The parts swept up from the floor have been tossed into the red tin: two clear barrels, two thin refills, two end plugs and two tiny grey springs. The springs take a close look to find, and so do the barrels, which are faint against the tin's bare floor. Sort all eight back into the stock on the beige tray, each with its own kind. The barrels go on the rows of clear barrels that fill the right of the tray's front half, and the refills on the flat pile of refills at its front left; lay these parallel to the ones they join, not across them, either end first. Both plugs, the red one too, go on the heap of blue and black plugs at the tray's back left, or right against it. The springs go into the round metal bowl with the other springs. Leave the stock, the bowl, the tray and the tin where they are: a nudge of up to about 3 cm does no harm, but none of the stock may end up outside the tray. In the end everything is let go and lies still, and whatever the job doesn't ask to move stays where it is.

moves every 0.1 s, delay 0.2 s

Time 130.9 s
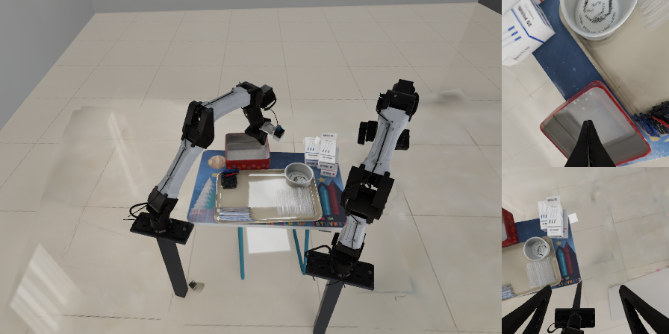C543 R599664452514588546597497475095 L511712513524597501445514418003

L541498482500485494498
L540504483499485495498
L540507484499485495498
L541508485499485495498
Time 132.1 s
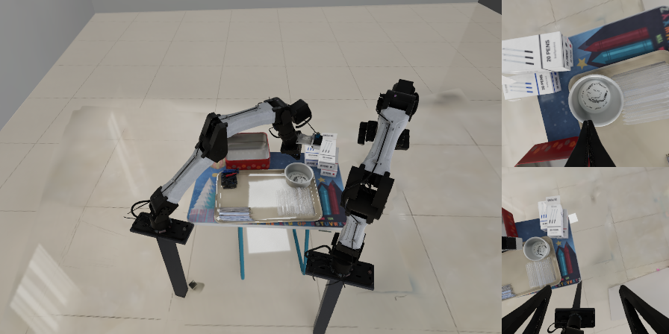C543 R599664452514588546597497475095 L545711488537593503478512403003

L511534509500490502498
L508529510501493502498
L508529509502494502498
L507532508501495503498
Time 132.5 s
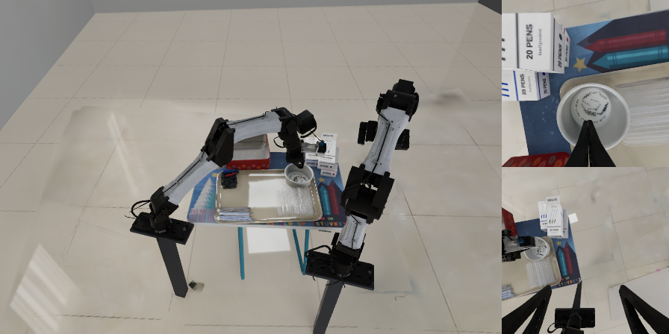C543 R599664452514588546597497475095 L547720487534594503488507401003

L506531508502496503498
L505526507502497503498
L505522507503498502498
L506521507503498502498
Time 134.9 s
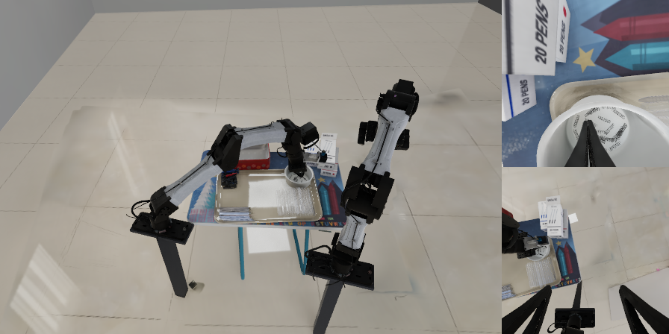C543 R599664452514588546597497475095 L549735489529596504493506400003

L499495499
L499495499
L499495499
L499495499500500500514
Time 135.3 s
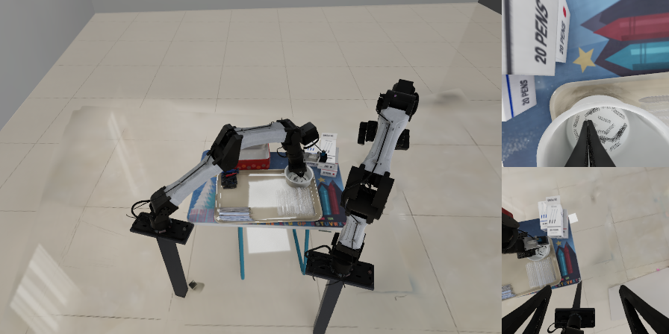C543 R599664452514588546597497475095 L549735489529596504493507400003

L500495499500500500512
L500486500501500499509
L501476500502500497500
L500458500501495494500
L500442500501491491500
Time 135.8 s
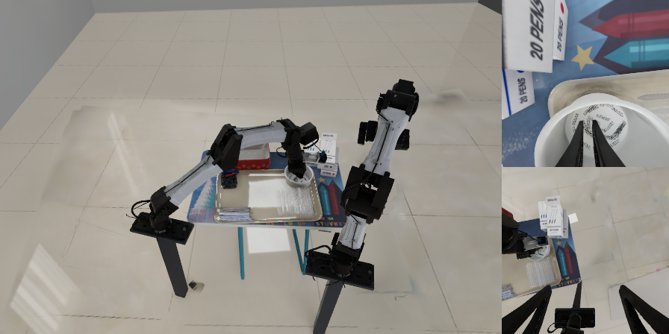C543 R599664452514588546597497475095 L548734489528596504493506400014

L490436495498484494540
L481439491495479497540
L470455485492475503540
L463466482490474508540
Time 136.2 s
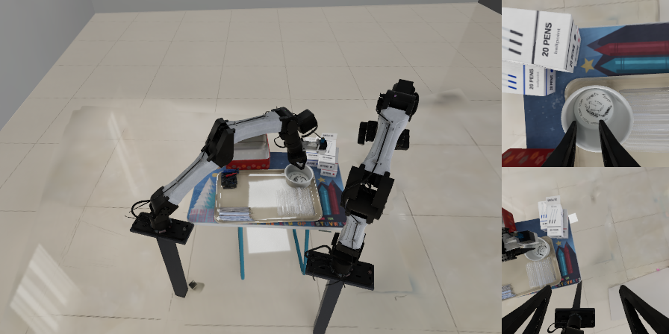C543 R599664452514588546597497475095 L547717488534594507501507400042

L462479481492476507533
L463490484495479505514
L469495487498482502500
L483492495501485497500
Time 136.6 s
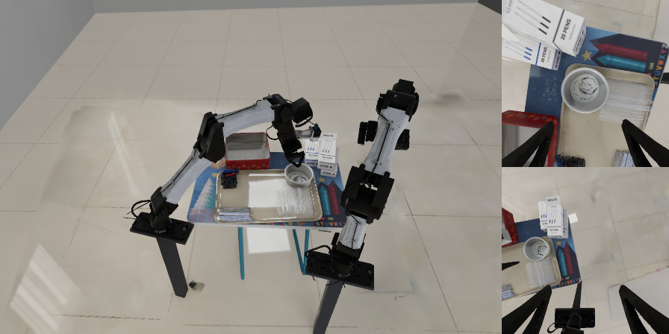C543 R599664452514588546597497475095 L537704481529596506521500402093

L497492502503488494500
L500496504503490495500
L500499504503492496500
L499500503502493497500
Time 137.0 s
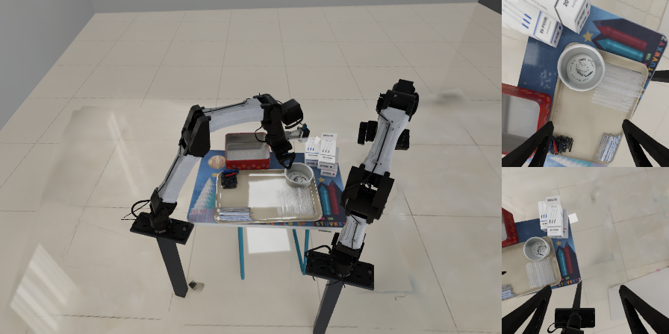C543 R599664452514588546597497475095 L528702477526596508533498406094

L499498502502494497500
L500496502503494496500
L499496502503494496500
L500497502503494497500
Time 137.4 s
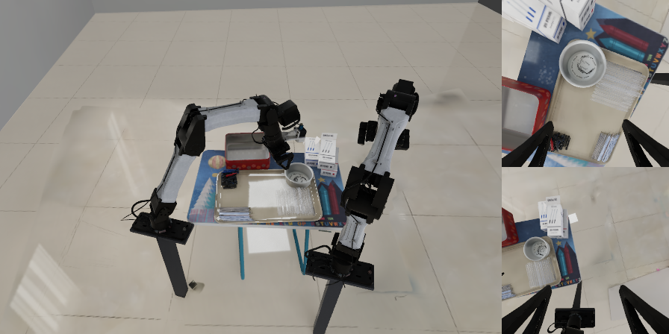C543 R599664452514588546597497475095 L526702476527596509537498407094

L503498505503495497500
L505500506502496497500
L506502506502497498500
L505502506502497498500
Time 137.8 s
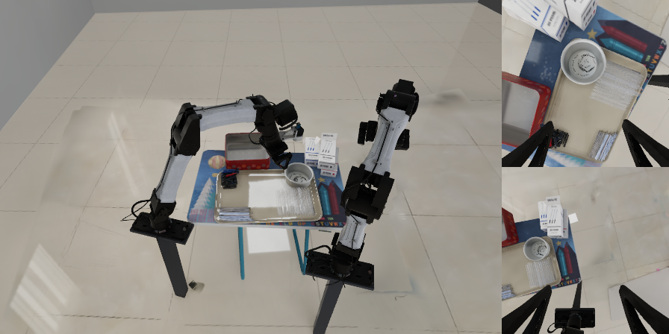C543 R599664452514588546597497475095 L524700474528595511540499408094

L505501506502498498500
L505501506502498499500
L505500505
L504500504
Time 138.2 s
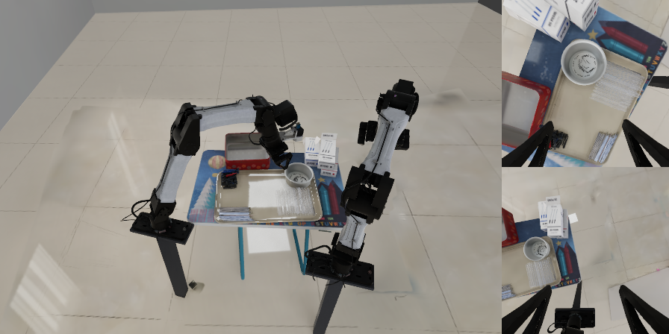C543 R599664452514588546597497475095 L524701475529595512541499409094

L504500503
L504500503
L503501502
L502503501
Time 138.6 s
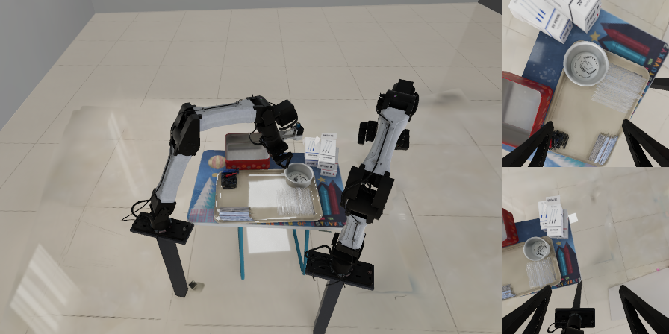C543 R599664452514588546597497475095 L525700476529595513542500409094

L501505500
L500506500
L500505500
L500505500
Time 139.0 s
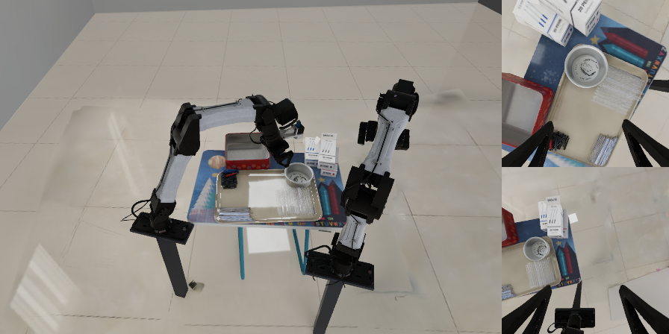C543 R599664452514588546597497475095 L525699476530594514542500409094

L499503500
hold
hold
hold
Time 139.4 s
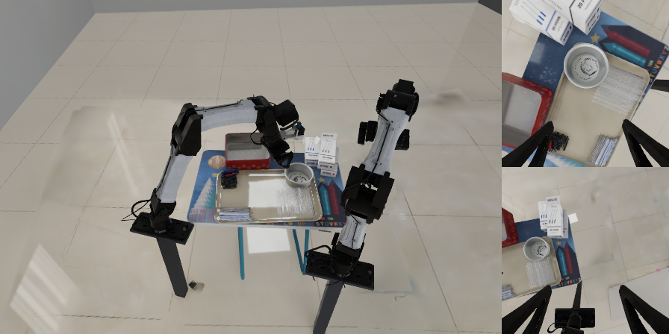C543 R599664452514588546597497475095 L526701476529595513542500409094

hold
hold
hold
hold
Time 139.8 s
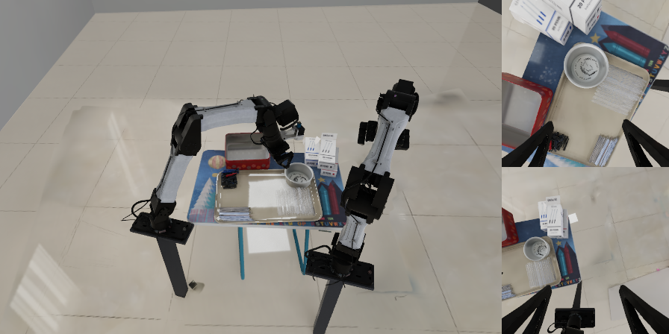C543 R599664452514588546597497475095 L526701476529595513542500409094

hold
hold
hold
hold
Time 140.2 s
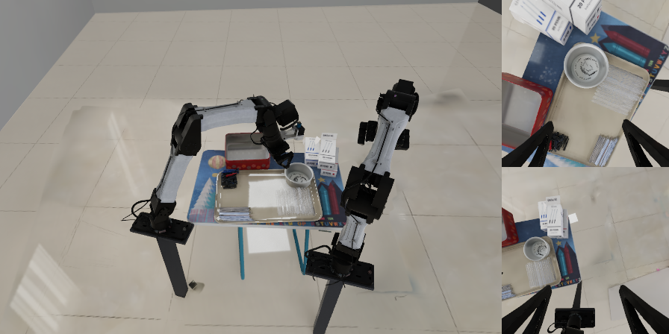C543 R599664452514588546597497475095 L526701476529595513542500409094

hold
hold
hold
hold
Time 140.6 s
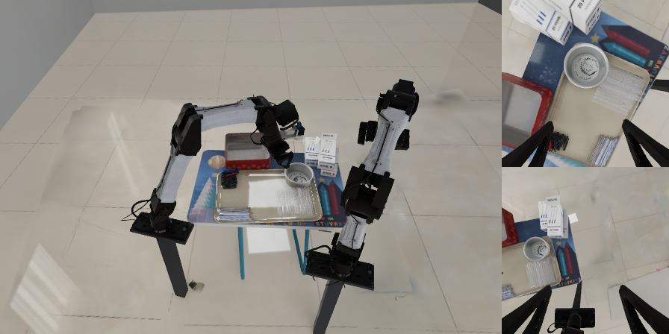C543 R599664452514588546597497475095 L526701476529595513542500409094

done
